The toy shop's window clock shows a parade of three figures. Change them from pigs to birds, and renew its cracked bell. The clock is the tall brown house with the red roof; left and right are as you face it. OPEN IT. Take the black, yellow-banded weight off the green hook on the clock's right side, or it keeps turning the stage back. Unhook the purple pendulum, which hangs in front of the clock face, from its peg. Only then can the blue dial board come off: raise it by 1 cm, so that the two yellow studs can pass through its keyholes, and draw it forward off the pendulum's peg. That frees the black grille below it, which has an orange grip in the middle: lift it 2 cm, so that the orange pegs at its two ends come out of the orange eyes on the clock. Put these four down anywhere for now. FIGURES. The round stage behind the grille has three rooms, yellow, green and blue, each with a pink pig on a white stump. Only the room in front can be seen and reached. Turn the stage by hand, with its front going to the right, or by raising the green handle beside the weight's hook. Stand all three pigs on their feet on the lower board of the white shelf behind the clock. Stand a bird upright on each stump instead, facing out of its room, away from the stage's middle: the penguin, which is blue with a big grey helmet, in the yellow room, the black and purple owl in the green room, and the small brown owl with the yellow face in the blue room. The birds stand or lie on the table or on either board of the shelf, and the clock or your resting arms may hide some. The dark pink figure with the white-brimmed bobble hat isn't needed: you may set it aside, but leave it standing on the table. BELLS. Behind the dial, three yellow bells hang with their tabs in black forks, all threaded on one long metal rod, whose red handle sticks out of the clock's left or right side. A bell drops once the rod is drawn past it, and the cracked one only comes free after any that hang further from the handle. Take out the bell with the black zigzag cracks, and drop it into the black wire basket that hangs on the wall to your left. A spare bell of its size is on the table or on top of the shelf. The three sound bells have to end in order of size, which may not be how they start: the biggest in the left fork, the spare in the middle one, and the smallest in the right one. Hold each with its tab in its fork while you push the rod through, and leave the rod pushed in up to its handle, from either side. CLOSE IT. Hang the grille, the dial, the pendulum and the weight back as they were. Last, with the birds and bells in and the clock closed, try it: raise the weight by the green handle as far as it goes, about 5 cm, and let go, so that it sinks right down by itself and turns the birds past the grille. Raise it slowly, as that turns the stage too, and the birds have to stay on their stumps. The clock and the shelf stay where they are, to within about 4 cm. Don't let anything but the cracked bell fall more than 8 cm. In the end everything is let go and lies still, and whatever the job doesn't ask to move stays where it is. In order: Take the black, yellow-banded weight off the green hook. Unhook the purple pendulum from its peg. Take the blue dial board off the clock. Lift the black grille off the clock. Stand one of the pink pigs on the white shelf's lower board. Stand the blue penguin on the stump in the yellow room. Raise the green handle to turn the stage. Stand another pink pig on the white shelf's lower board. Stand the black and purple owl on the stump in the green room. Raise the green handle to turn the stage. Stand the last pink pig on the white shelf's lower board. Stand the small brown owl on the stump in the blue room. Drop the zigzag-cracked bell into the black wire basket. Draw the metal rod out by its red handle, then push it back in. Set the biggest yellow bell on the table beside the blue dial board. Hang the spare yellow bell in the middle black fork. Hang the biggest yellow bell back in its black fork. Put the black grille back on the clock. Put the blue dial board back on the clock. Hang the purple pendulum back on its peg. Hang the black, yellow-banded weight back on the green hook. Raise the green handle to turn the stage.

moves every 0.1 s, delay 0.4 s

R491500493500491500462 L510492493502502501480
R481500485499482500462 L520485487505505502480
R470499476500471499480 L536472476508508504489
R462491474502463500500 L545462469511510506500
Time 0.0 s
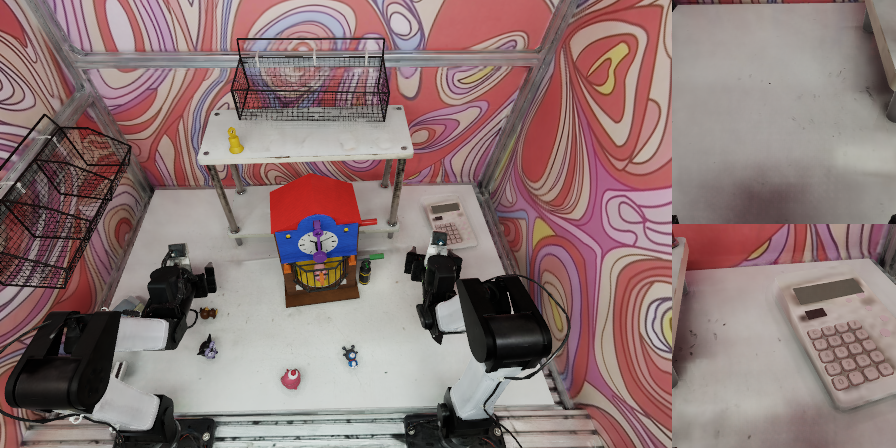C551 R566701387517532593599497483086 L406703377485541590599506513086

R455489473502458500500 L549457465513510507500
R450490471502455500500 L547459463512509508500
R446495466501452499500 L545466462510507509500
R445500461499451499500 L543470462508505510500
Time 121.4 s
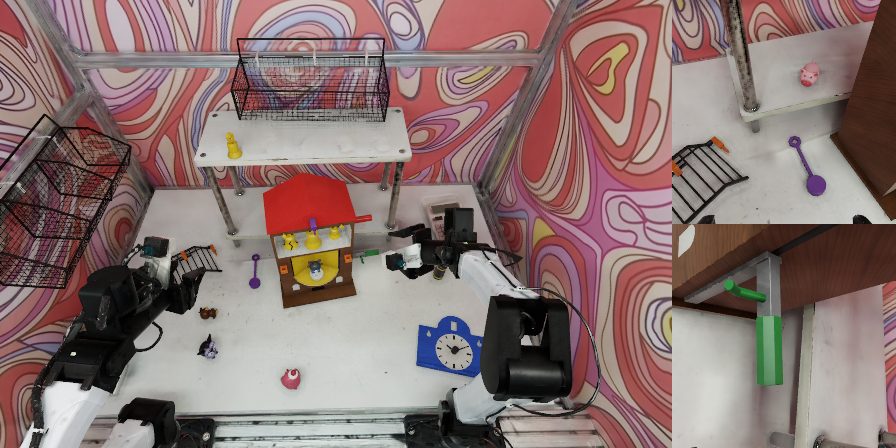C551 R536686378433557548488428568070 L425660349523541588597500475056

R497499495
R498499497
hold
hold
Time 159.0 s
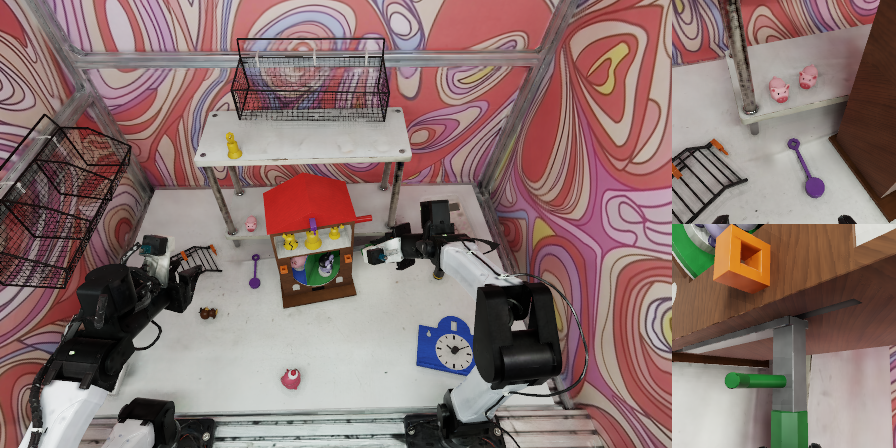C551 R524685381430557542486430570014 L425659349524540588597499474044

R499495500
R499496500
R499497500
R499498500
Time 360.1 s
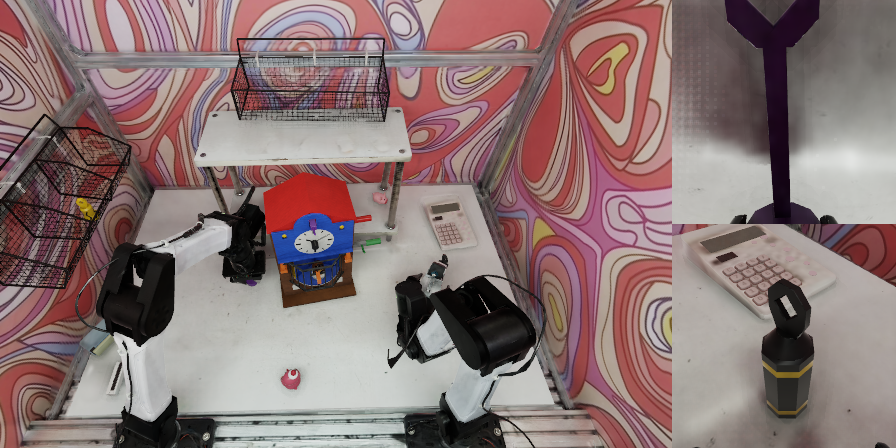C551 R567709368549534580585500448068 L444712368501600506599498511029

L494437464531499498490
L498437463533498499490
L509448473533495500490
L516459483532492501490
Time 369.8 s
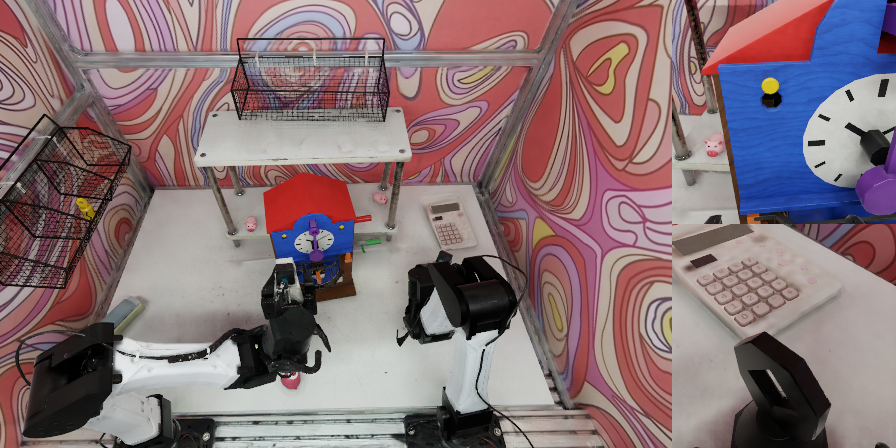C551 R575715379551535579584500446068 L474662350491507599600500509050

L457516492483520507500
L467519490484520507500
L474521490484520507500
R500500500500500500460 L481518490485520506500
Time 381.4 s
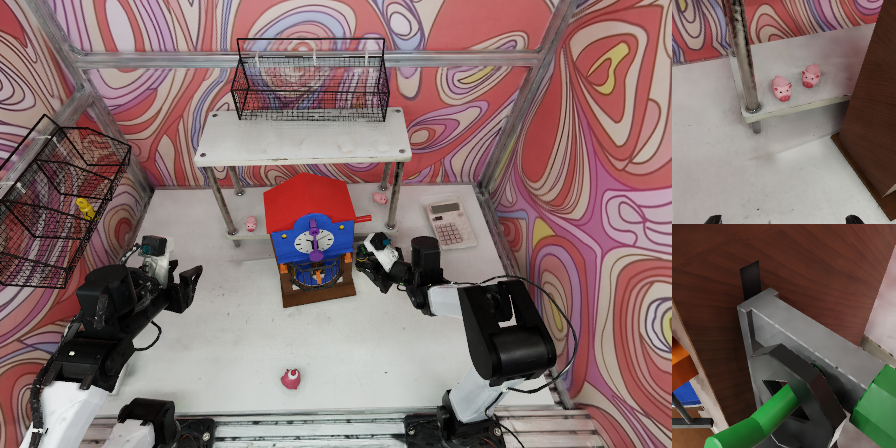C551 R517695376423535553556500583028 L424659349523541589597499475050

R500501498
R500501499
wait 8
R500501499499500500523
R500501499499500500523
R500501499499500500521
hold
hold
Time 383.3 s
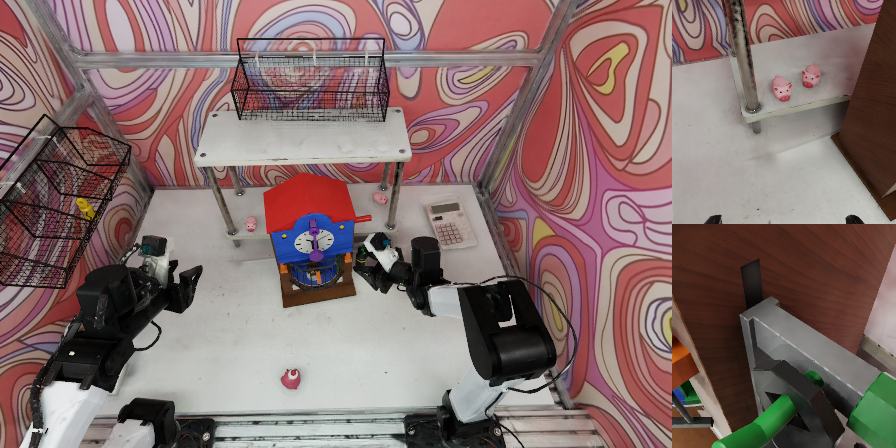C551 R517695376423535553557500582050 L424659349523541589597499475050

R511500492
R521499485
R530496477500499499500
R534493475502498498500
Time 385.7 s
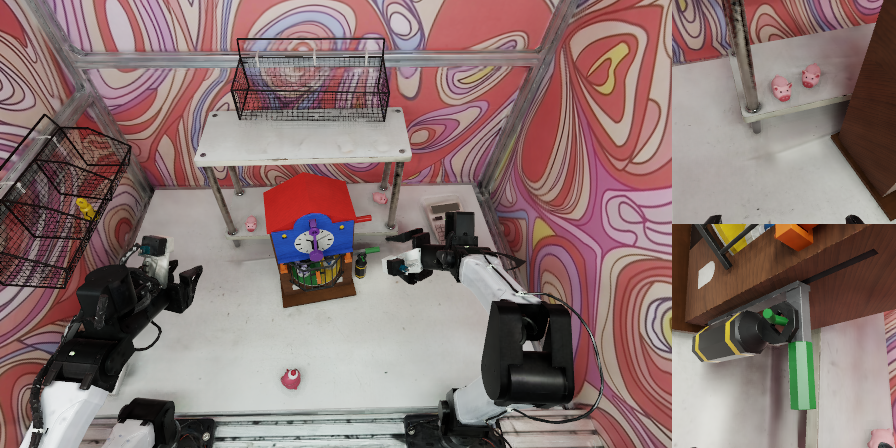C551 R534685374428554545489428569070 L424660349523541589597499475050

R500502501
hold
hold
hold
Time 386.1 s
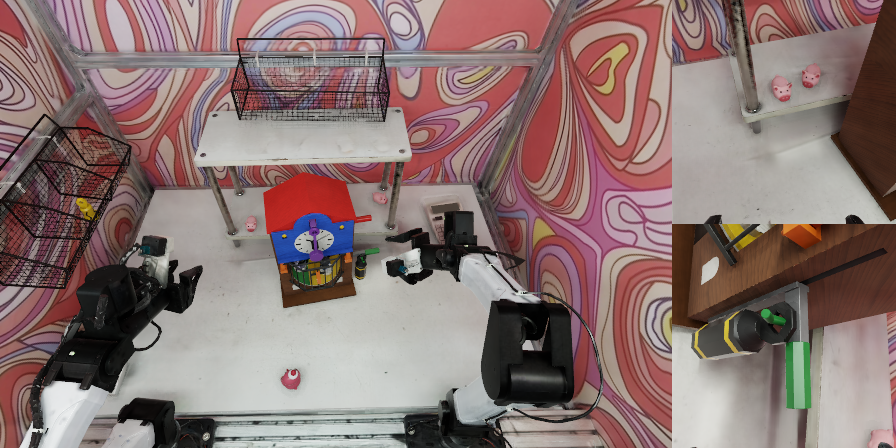C551 R534686375429555544487428568070 L424660349523541589597499475050

hold
hold
hold
hold
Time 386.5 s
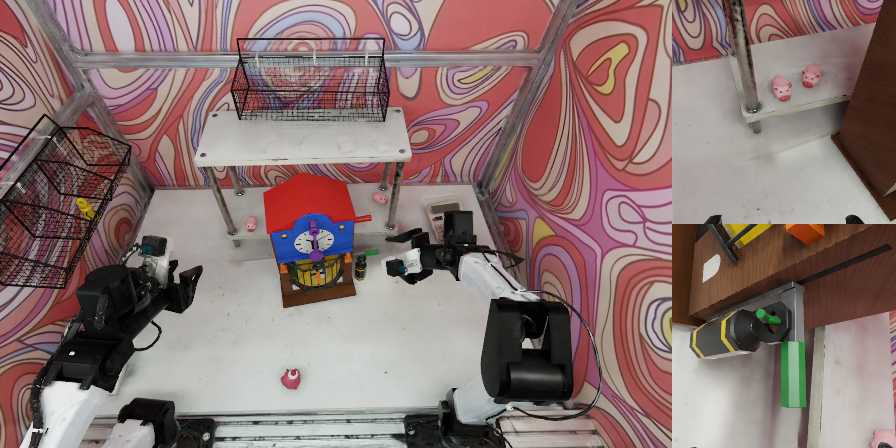C551 R534686375429555544487429569070 L424660349523541589597499475050

hold
R494504504
R487509508
R482513512
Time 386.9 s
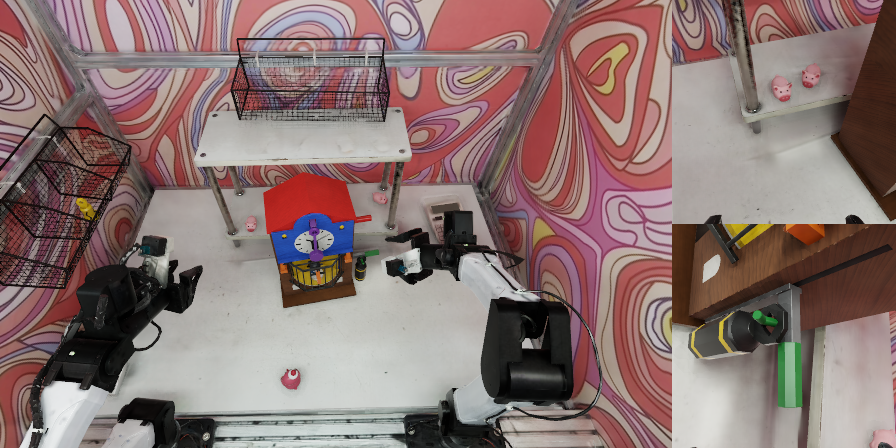C551 R534686375429555544487429569070 L424660349523541589597499475050

R482514515
R484513516
R484513516
R490508512501503501500
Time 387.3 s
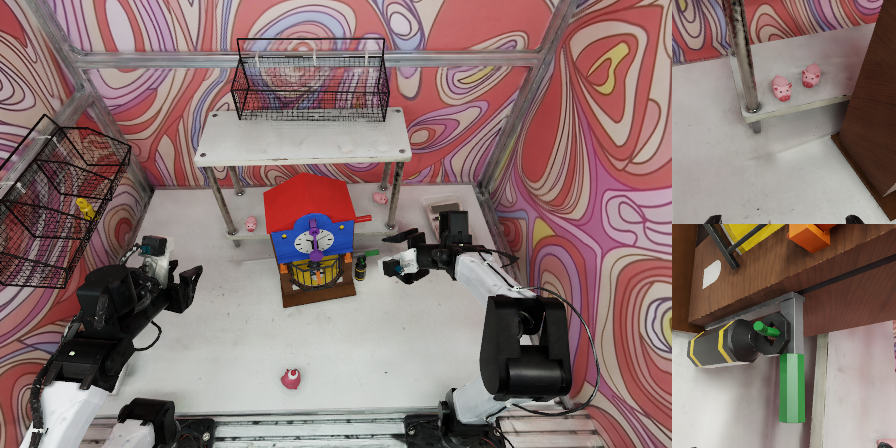C551 R531688375429556542486429569070 L424660349523541589597499475050

R496504508501503501500
R501500506501503501500
R502500503
R502501502
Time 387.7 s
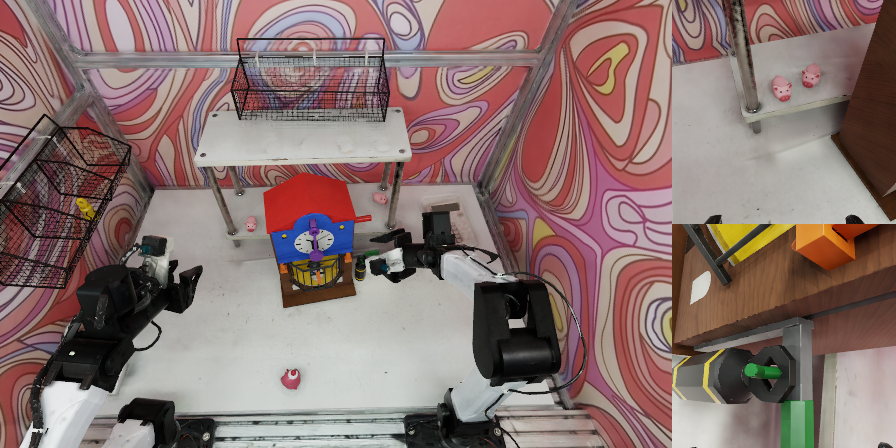C551 R525693379429556541485430570070 L424660349523541589597499475050

R502501501
R502502501
R502502500
R501503499
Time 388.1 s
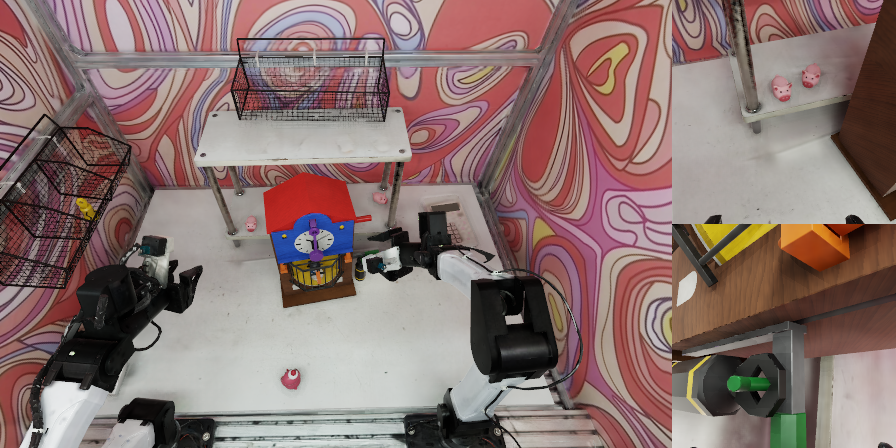C551 R524693381429556543486429569070 L424660349523541589597499475050

R501503498
R501502499
hold
hold
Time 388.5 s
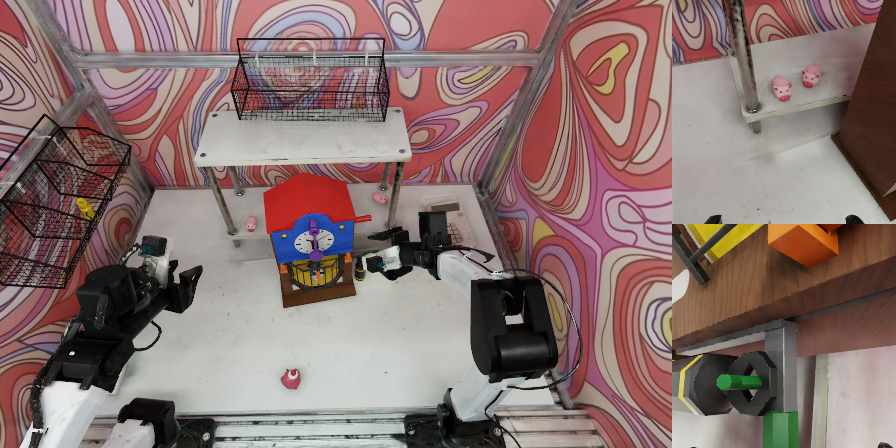C551 R524692381429555544487429569070 L424660349523541589597499475050

hold
R500500500500499500460
R500500500500499500460
R500500500500499500460
R500498500501499500477
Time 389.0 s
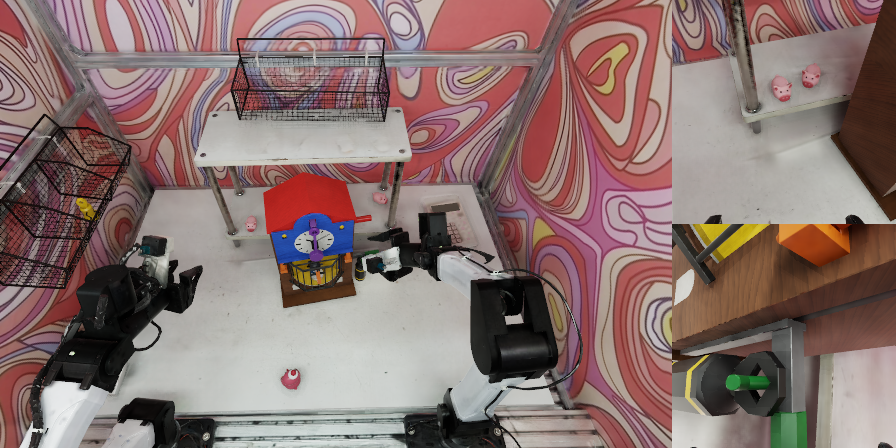C551 R524693381429555544487429569070 L424660349523541589597499475050

R500498500501499500486
R500499499500500500495
R500499499500500500495
R500499499500500500495
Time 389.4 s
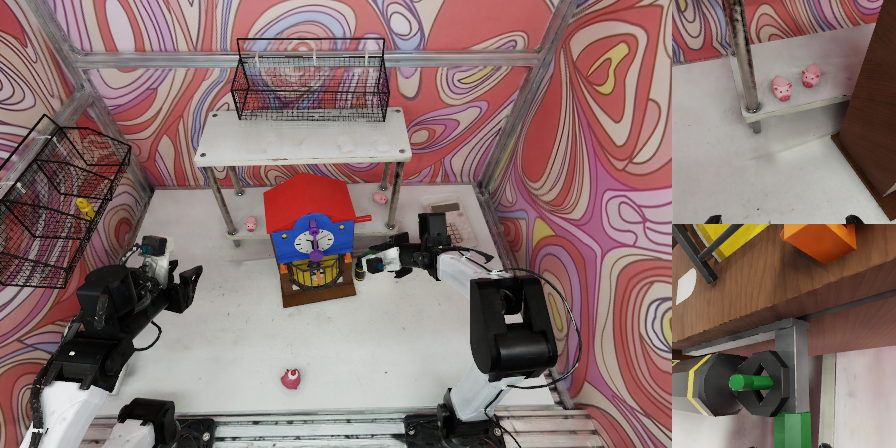C551 R524693381429555543487429569018 L424660349523541589597499475050

R500498499
R500496499
R500495499
R500494499
R500492499
R500490499
R500488499
R500486499
R499484499
R500483499
R500482499
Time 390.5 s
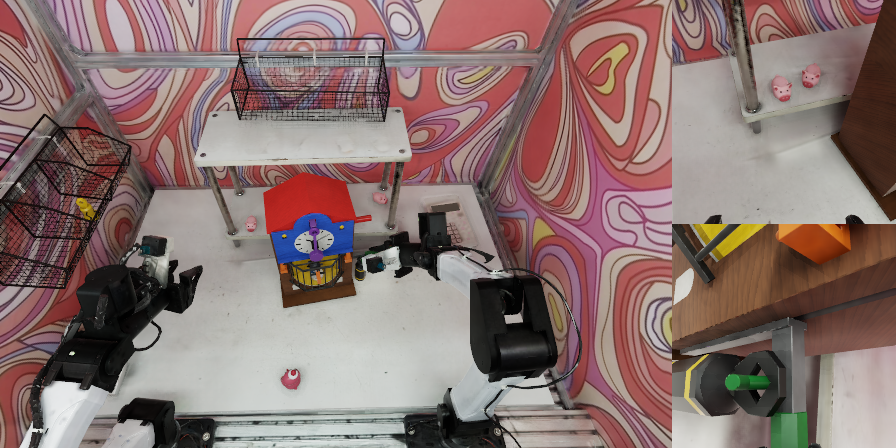C551 R524693381429555543487429569014 L424660349523541589597499475050

R500481499
R500479499
R500478499
R500478499
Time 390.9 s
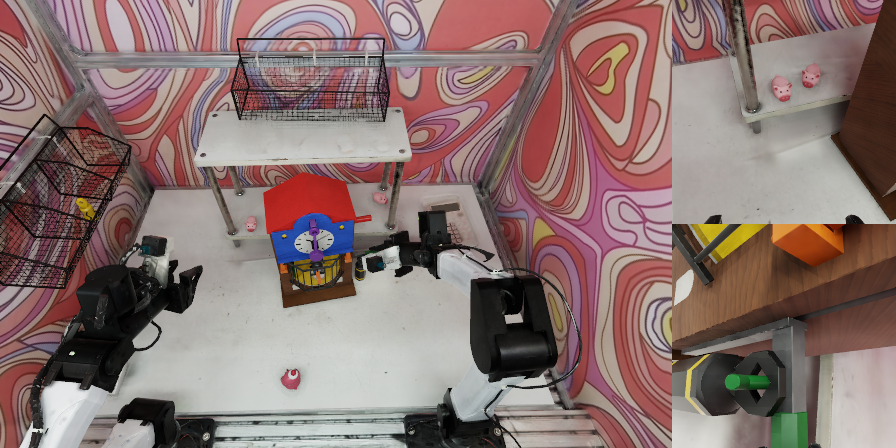C551 R524693381429556543487430570014 L424660349523541589597499475050

R499477499
R499477499
R500476499
R500476499
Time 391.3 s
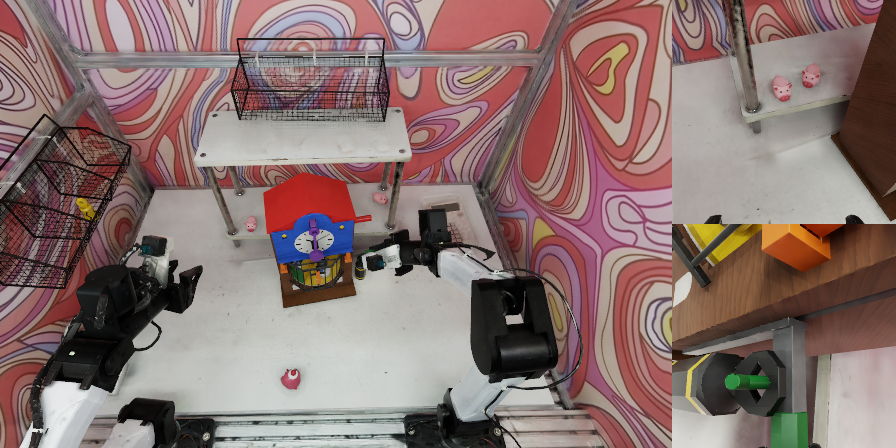C551 R524692381429556542486430570014 L424660349523541589597499475050

R500476499
R499475499
R499475499
R500475499
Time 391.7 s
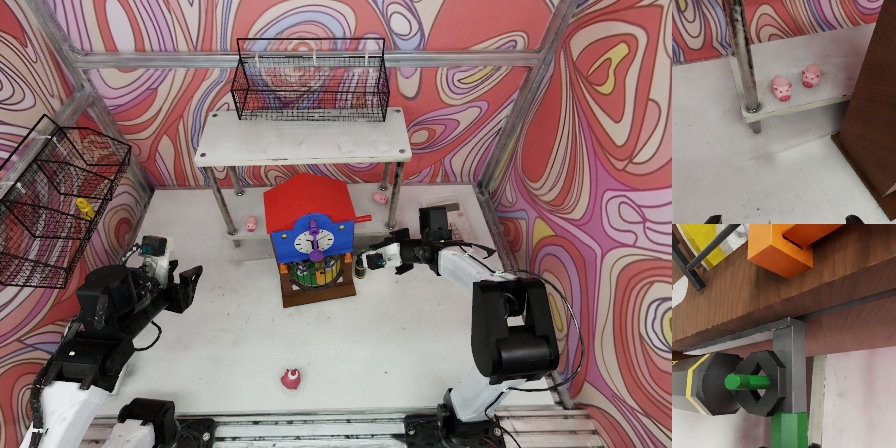C551 R524690381429557542486430570014 L424660349523541589597499475050

R499475499503500501490
R499474499503500501490
R499474499503500501490
R499474499503500501490
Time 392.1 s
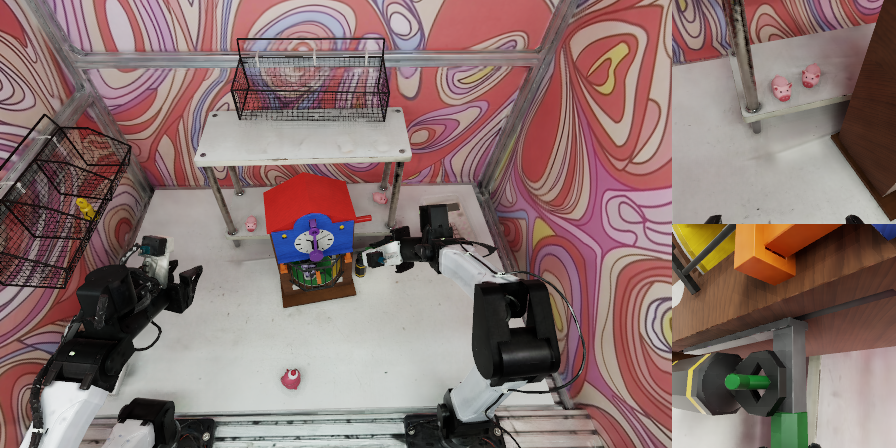C551 R524688381429557542486430570014 L424660349523541589597499475050

R499474499503500501490
R499474499503500501490
R499474499503500501490
R500476499504500501490
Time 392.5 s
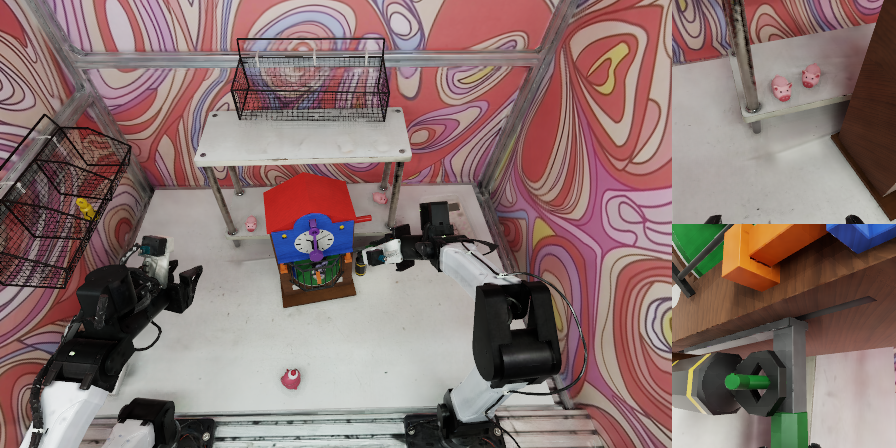C551 R524687381430557542486431571014 L424660349523541589597499475050

R499478499504500501490
R499479499504500501490
R499480499504500501490
R499480499504500501490
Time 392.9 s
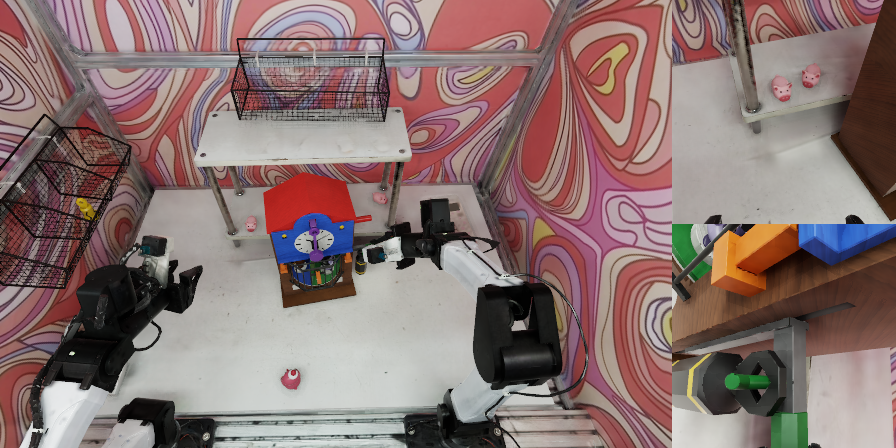C551 R524685381430558542486431571014 L424660349523541589597499475050

R499482500504500501490
R499483499504500501490
R499485499503500501490
R499485499503500501490
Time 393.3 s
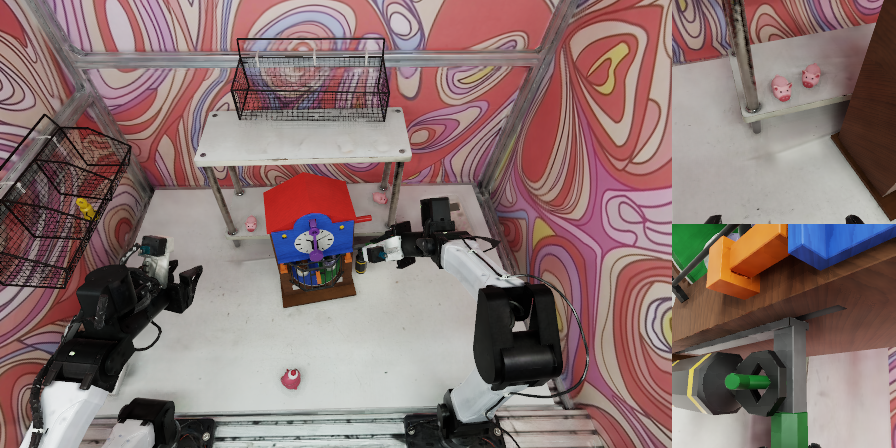C551 R524684381430558542486431571014 L424660349523541589597499475050

R499486499503500501490
R499486499503500501490
R499486499503500501490
R499485499503500501490
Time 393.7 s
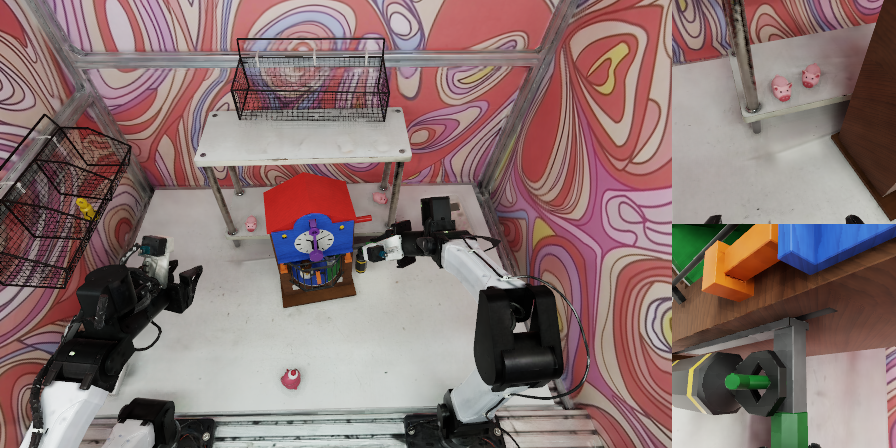C551 R524683381430557542486431571014 L424660349523541589597499475050

R499484499503500501490
R499483499503500501490
R499481499503500501490
R499481499503500501490
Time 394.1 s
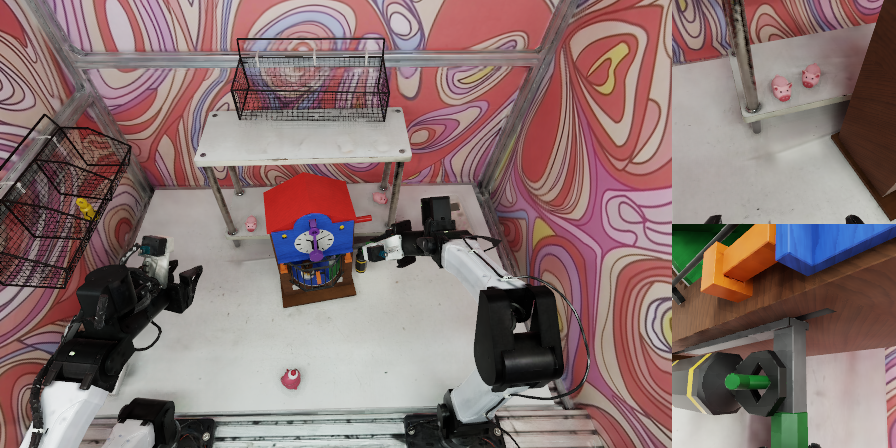C551 R524683381430557542486431571014 L424660349523541589597499475050

R499480500503500501490
R500500500500500500490
R500500500
hold
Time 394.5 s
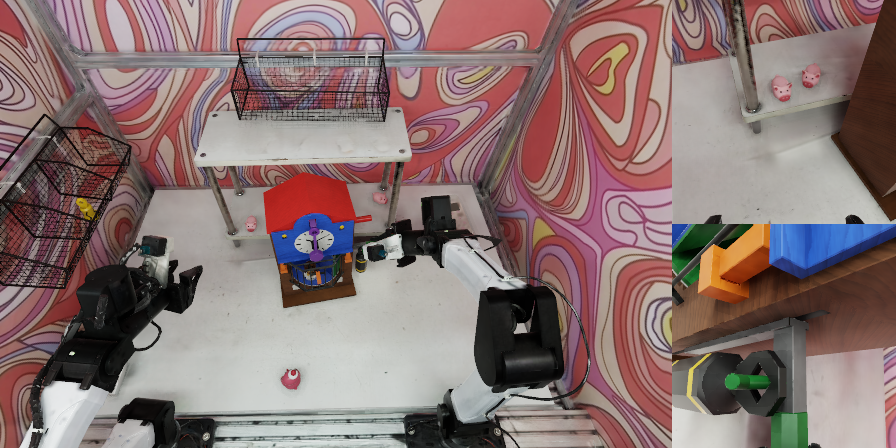C551 R524682381430557542486431571014 L424660349523541589597499475050

hold
R500500499
R500498499
R500497499
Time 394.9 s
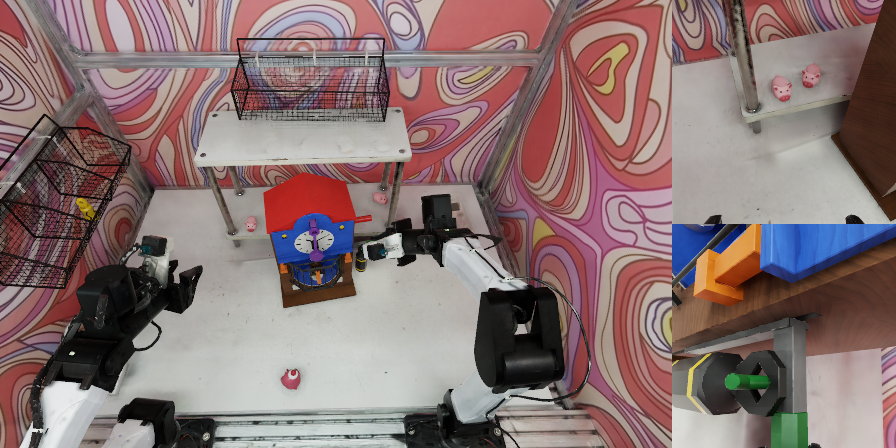C551 R524681381430557542486431571014 L424660349523541589597499475050

R500496499
R500494500
R500493500
R500492500
R500491500
R500492500
R500492500
R500493500
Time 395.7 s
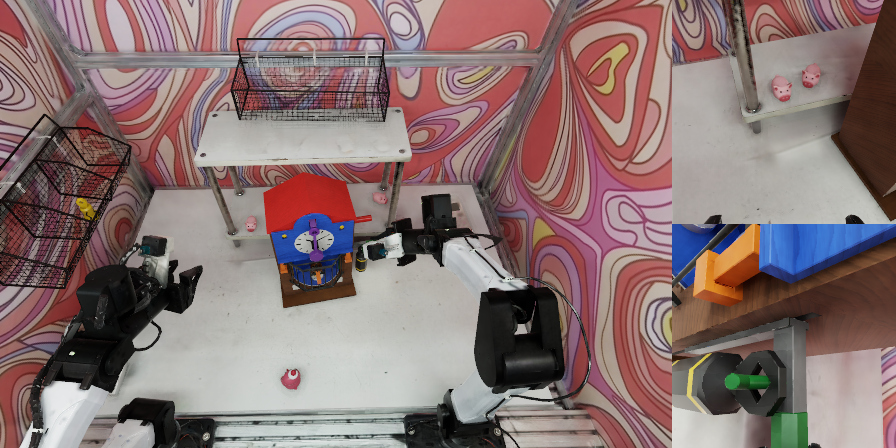C551 R524681381430558542486431571014 L424660349523541589597499475050

R500493500
R500493500
R500494500
R500495500
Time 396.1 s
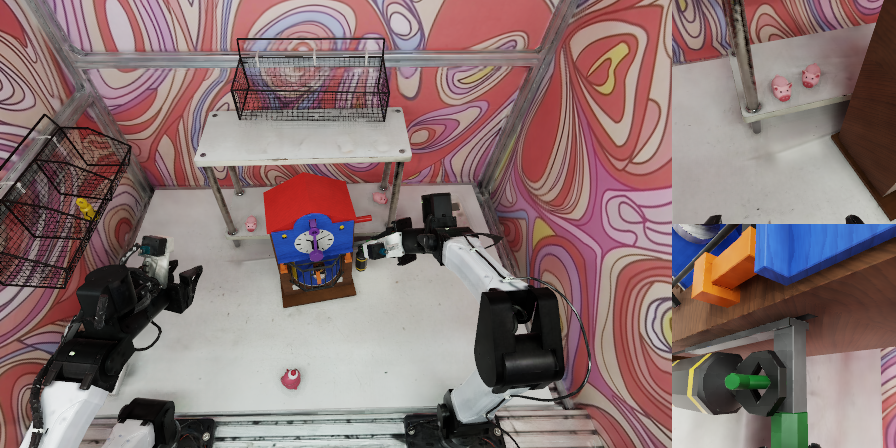C551 R524681381430558542485431571014 L424660349523541589597499475050

R500496500
R500496500
R500497500
R500497500
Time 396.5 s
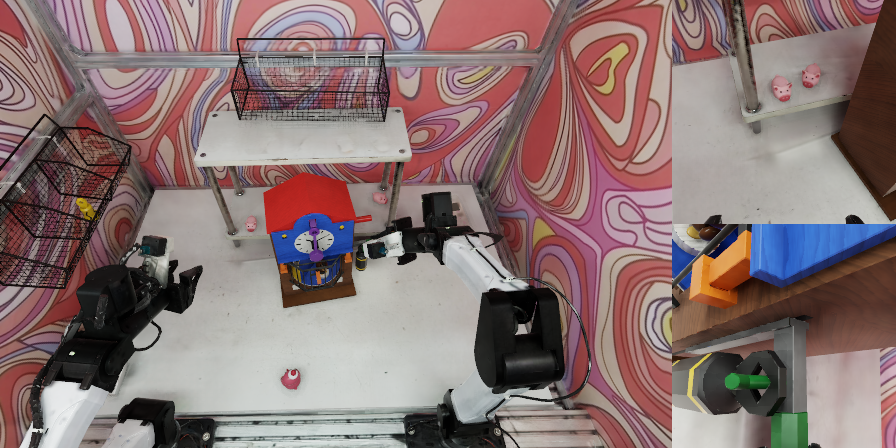C551 R524680381430558541485431571014 L424660349523541589597499475050

R500495500
R500494500
R500494500
R500494500
R500494500
R500494500
R500494500
R500494500
R500494500
R500494500
R500494500501500500527
R500494500501500501527
R500495500501500501520
R499500503
R499505503
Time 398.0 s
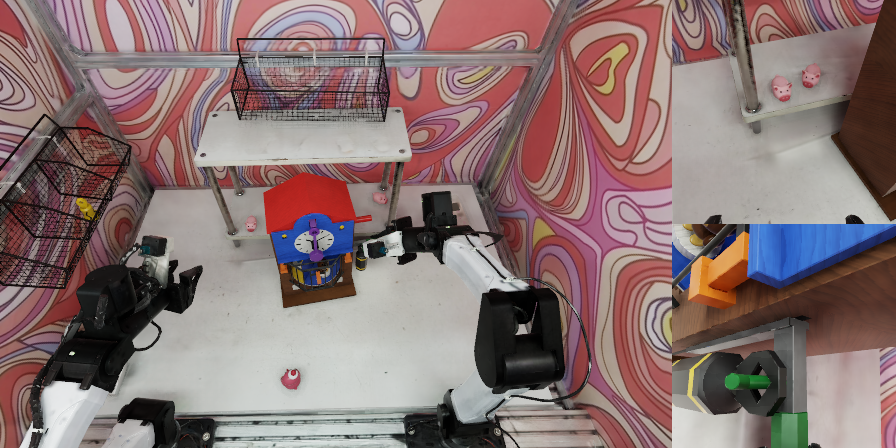C551 R524680380430558541485432572017 L424660349523541589597499475050

R499506503
R499506503
R499506503
R508499496
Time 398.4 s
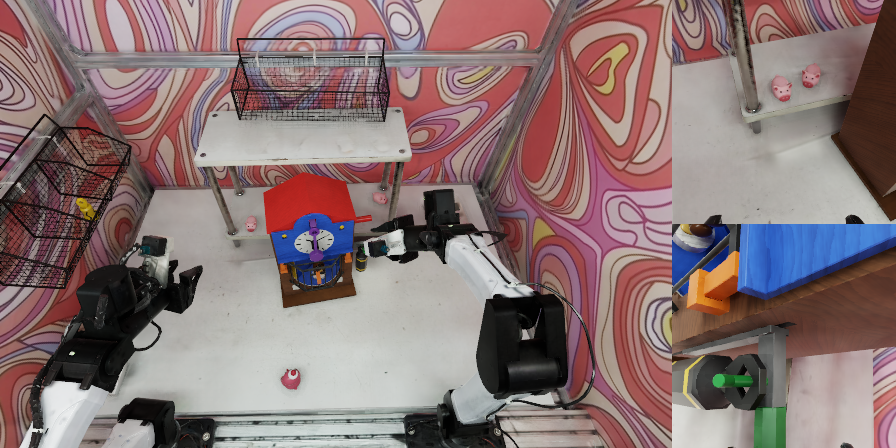C551 R525677380430558542485431571039 L424660349523541589597499475050

R517491490
R526482484
R529473478
R527466475502497499500
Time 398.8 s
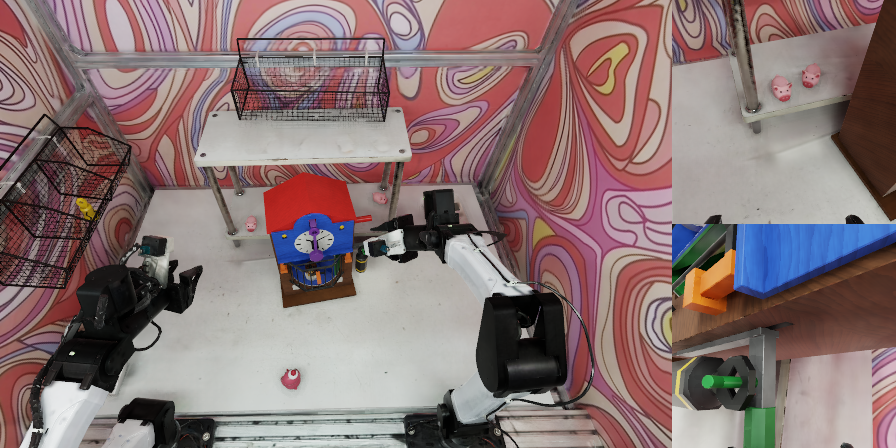C551 R524677380429557542486431571039 L424660349523541589597499475050

R524467473502496499500
R513480477500496499500
R504491481499496499500
R497497486499496499500
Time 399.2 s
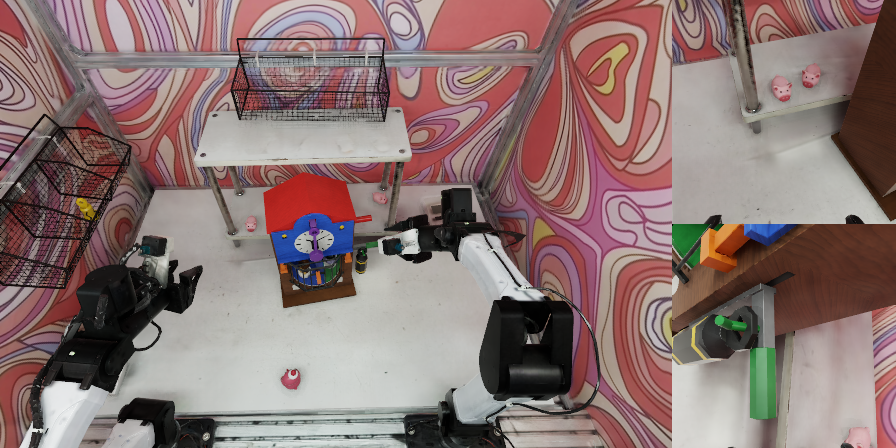C551 R534674378431558543489432572039 L424660349523541589597499475050

R496496489500497499500
R497495492
R497495492
R497495494
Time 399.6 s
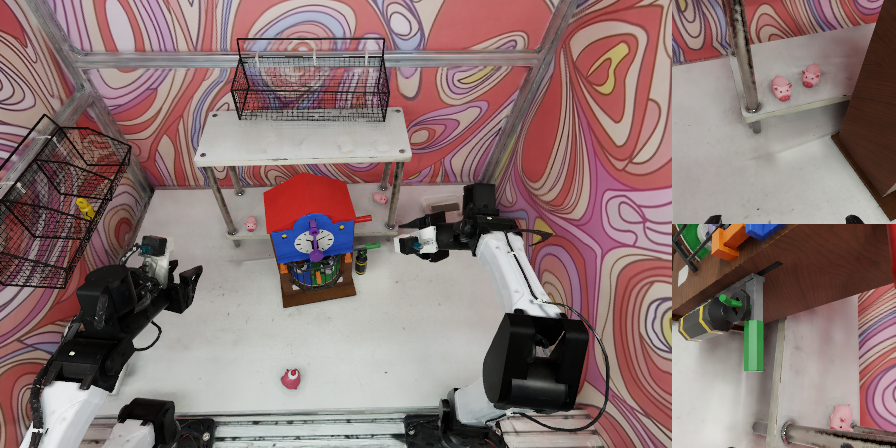C551 R540668375431557544488431572039 L424660349523541589597499475050

R498496496
R498498498
hold
hold
